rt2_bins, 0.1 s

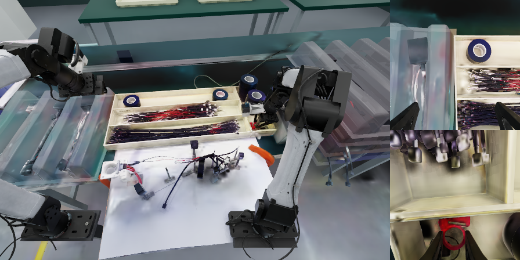R 397 -385 33, -2 24 -97, 100 0 -2, 29. L 405 273 211, 52 5 -85, 10 -99 0, 94. Camera -72 -104 626, 59 0 -81, 0 -100 0

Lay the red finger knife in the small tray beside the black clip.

0 128 127 127 127 128 128 137 128 128 128 128 128 128 0
